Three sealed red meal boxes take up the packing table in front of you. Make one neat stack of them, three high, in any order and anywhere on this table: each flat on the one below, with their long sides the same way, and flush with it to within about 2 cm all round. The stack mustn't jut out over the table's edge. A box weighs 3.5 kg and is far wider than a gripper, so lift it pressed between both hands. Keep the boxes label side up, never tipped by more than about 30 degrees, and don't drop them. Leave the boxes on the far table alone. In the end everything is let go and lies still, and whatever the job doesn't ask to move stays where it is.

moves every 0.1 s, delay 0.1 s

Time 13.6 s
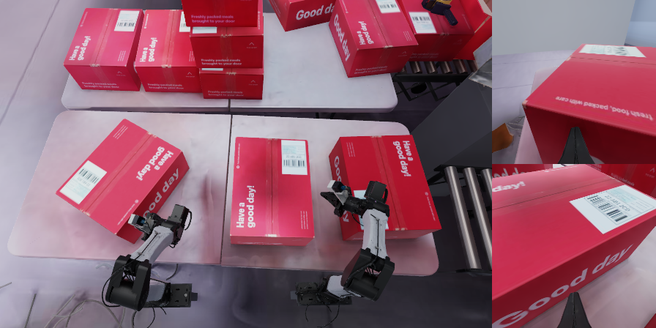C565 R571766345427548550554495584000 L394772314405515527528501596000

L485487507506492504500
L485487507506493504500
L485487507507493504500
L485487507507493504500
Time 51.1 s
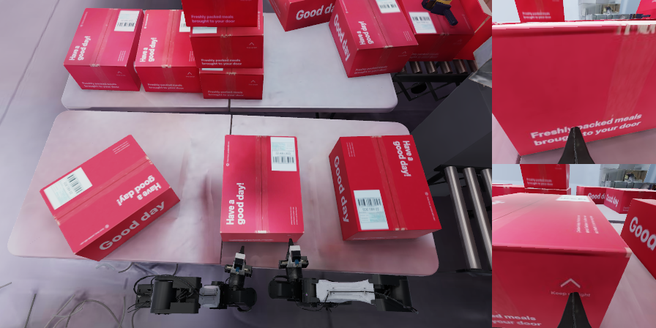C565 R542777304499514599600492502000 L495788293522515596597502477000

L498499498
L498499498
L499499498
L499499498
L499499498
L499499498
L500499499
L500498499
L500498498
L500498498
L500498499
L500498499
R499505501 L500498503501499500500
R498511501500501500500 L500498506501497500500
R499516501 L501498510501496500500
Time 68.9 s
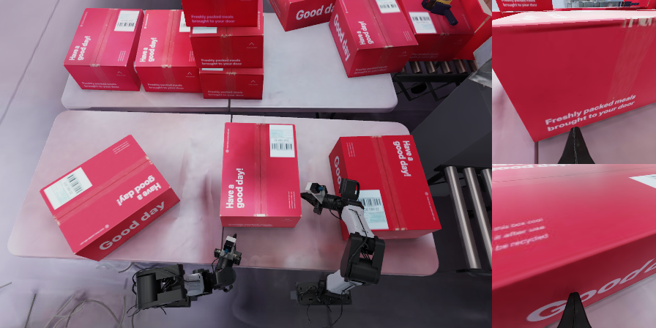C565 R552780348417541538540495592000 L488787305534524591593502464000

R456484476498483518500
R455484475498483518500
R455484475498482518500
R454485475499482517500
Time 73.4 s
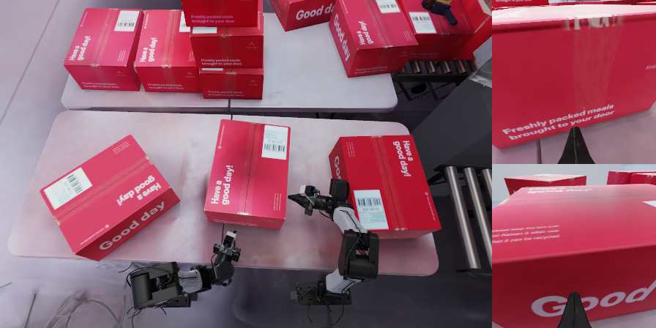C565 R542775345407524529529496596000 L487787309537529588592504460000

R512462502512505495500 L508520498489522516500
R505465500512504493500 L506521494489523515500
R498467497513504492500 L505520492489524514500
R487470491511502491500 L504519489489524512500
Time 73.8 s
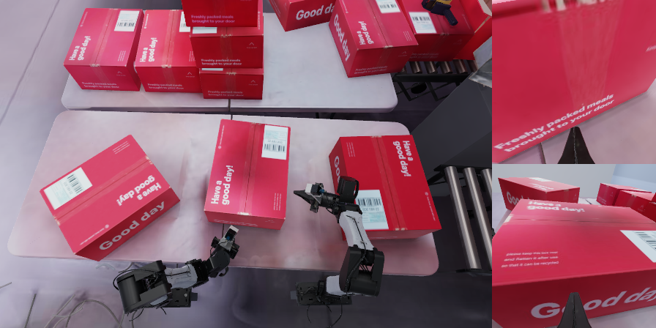C565 R545763345409524535532483593000 L487790312547541578583509445000

R477474487509501490500 L503519486489524511500
R468481481504500492500 L502517483489523509500
R467487479501502493500 L502516482489522508500
R475493483499503494500 L502513483491519506500
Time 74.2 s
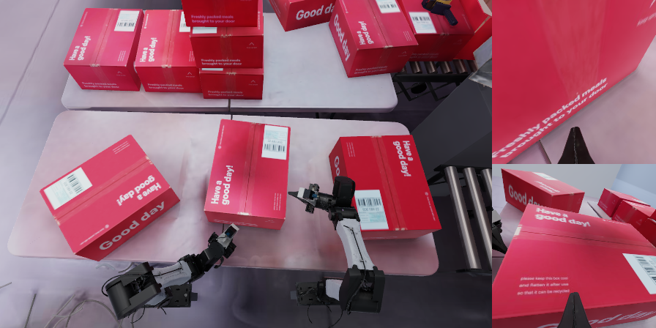C565 R536754339410527535527470592000 L486792312556552565572510431000

R477497482498504495500 L501511482492518504500
R477497481498505496500 L500508482492518503500
R479498481498505497500 L500505484493516502500
R479493479499505499500 L499500487495515500500
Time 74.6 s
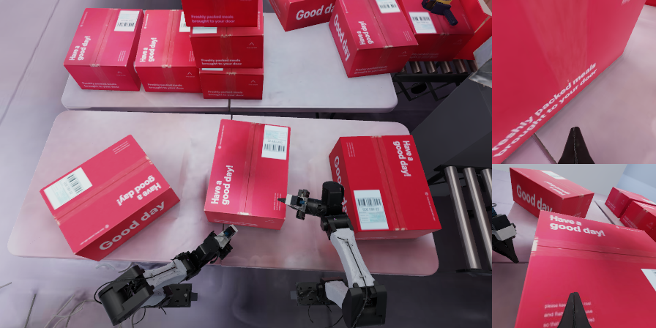C565 R526751332411531532523470593000 L484794310562558553562506421000

R479491479500506500500 L498497489495514498500
R482493482499505500500 L498496491496512497500
R483491480500505501500 L496489496499509494500
R484489479500506502500 L495484499501508491500
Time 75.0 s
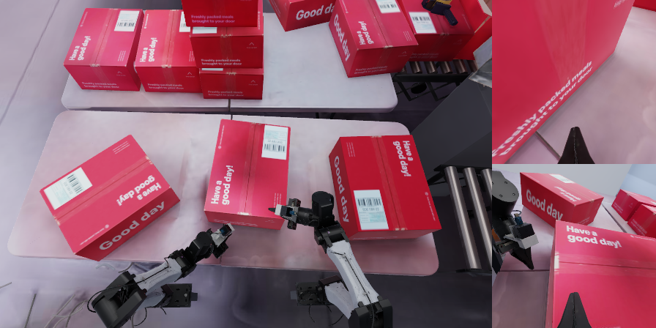C565 R518749323410532531522471593000 L482792310567558546555502417000

R486492481500506503500 L495485501501506492500
R488489480500507504500 L493478505504504490500
R490489482499508505500 L492471508507503488500
R492491485499507505500 L492472509507502489500
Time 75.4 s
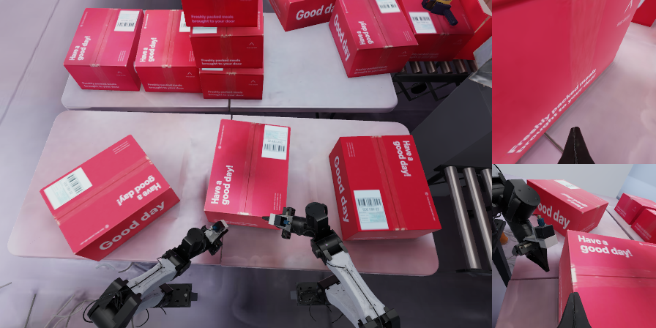C565 R512746314410531530522472593000 L477788313572552546555498417000

R495492488499508506500 L491466510510501488500
R498495492498510506500 L490463510512501488500
R498497493498510505500 L490466509512501488500
R501502498496512504500 L496474505509502491500
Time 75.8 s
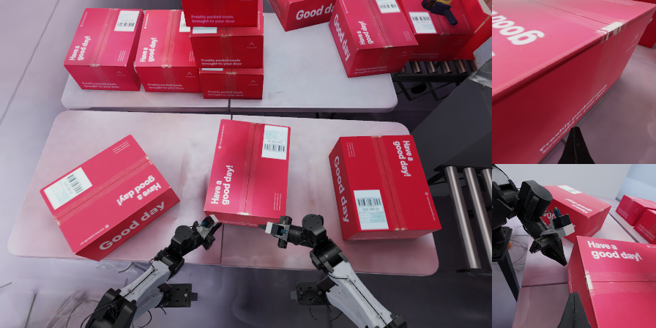C565 R509745307409529531524475594000 L471780317574541553559498420000

R505507504495515504500 L504485500506504495500
R510518510493519502500 L506490497503504497500
R513523514492522501500 L505492498503504497500
R516526519492524500500 L505493498503504498500
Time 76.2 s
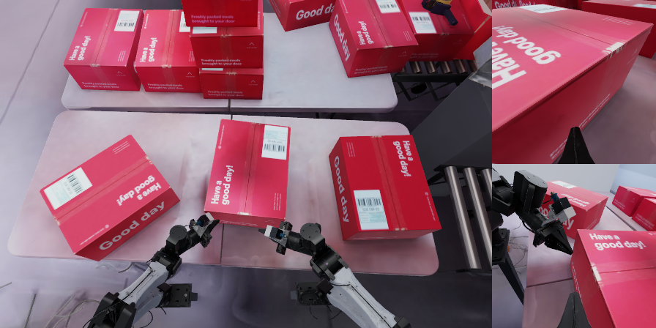C565 R510750305413532538533482592000 L470777318575536555559498420000

R518527521492525500500 L505494498502503498500
R521528522493525500500 L504494498502503498500
R522527521494525500500 L504494499502503498500
R522524519495524500500 L504494499502503498500
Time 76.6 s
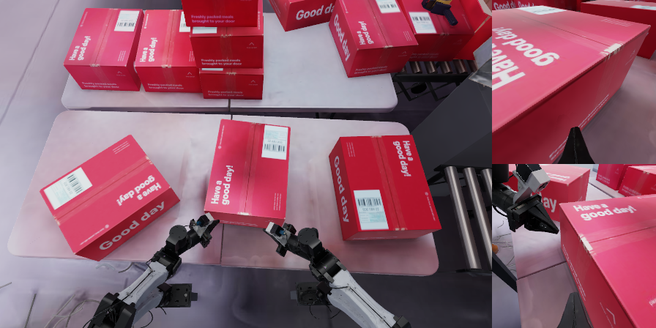C565 R515762309423541550550490586000 L470777318576535555559498419000

R521519517497522501500 L504494499502502498500
R518514515498519501500 L504494499502502498500
R513506512500515502500 L504494499502502498500
R511503511501513503500 L504494499502502498500
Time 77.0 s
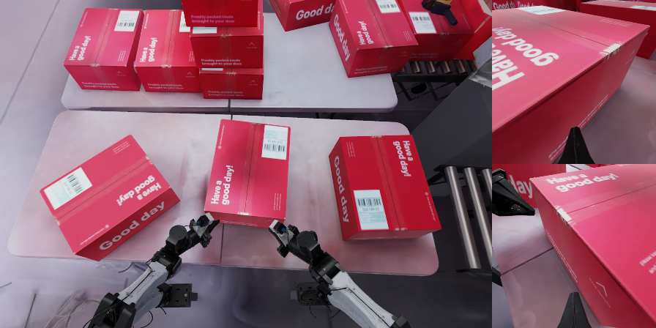C565 R520770312434547558563493577000 L470777318576535554559498419000

R511504509502512502500 L504494499503502498500
R511505509502511502500 L504494499503502498500
R510503508502510502500 L504495499502502499500
R509501508502510503500 L503496499
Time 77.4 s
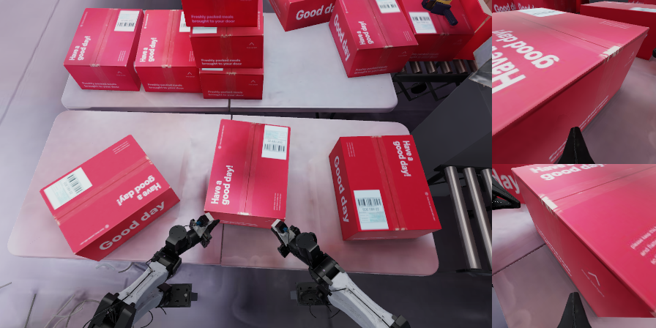C565 R523773313439550562569494573000 L470776318576534555559498419000

R509501508502509503500 L503497499
R509502508502509503500 L503497499
R507501507502508503500 L503497498
R506498507503508503500 L503497498
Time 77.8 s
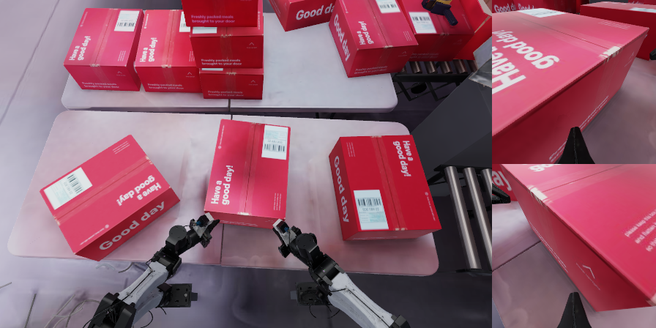C565 R525776313442551563572495570000 L470776318576534555559498419000

R504494507504507503500 L503497498
R503494507504506503500 L503497498
R503494506504505503500 L503497498
R503494506504504503500 L503498499
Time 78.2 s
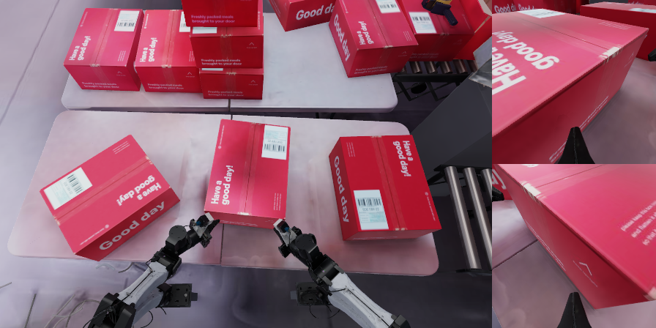C565 R526776314444552565573495568000 L470776318577534555559499419000

R502494506504504504500 L503498499
R502494506504504504500 L503498499
R502494506504504504500 L503498499
R502493506504504504500 L503498499
R502493506504504504500 L503498499
R502493506504504503500 L502498499
R502493505503504503500 L502498500
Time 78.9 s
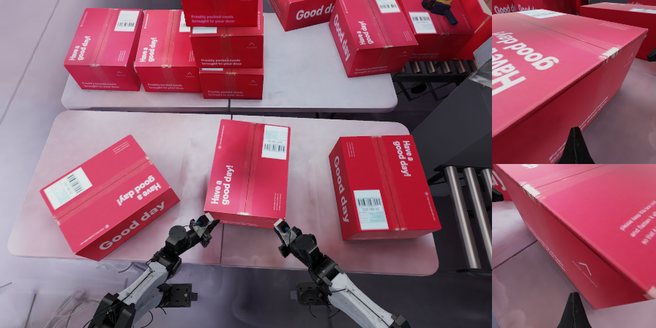C565 R526776314444551565574495567000 L470776318577534555558499419000

R502494505503504502500 L502498500
R502494505503503502500 L502498500
R502494505503503502500 L502498500
R501494504503503502500 L502498500
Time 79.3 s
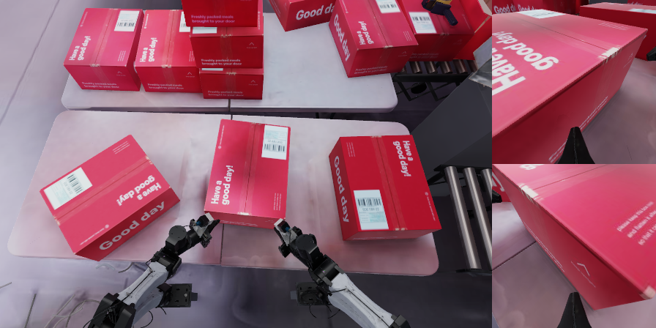C565 R526776314444551566574495567000 L470776318577534554558499419000

R501494504503503502500 L502498500
R502495504503503502500 L501498500
R501495504503503502500
R501494504503503503500
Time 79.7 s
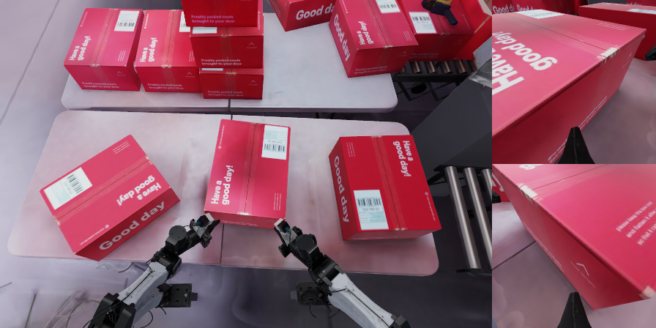C565 R526776314445551566574494567000 L471776318577534554558498418000

R501494504503503503500
R501495504503502503500
R501495504503502502500
R501495504503502502500
R501495504503502502500
R500500506503503502500 L501504503
R500505508503503502500 L502509506
R500508509503503502500 L502514507
R500510511503504503500 L501515506
R500508511504504503500 L500513504
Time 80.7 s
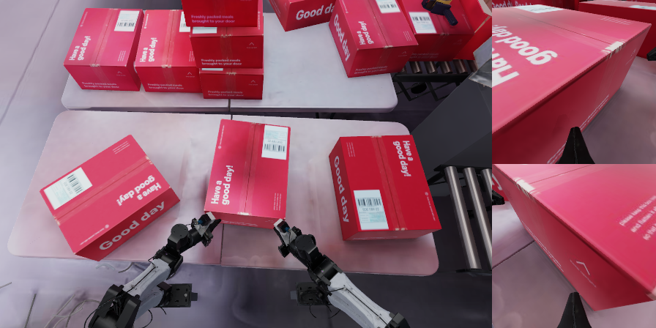C565 R526779315445551566575495566000 L472779320577535553557498418000

R501506511504504504500 L499514503
R501504511505504504500 L498514503502499499500
R502504511505504504500 L497514503502498499500
R502498512505505504500 L497508505503497499500
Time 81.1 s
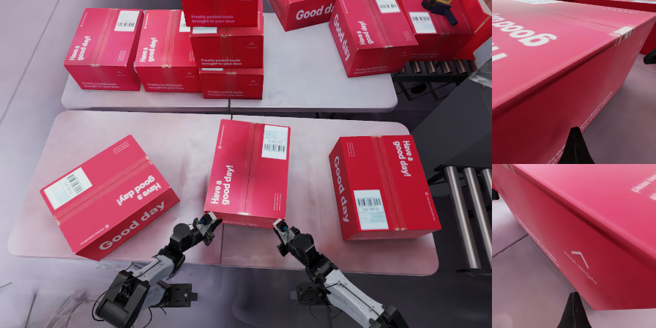C565 R526786316447553566576495565000 L472784321578535553557497418000

R503492515506506504500 L496502508504496499500
R503487517507507504500 L495497511504496499500
R504488517506507503500 L493497512503495500500
R505488518506508503500 L493497514502494500500
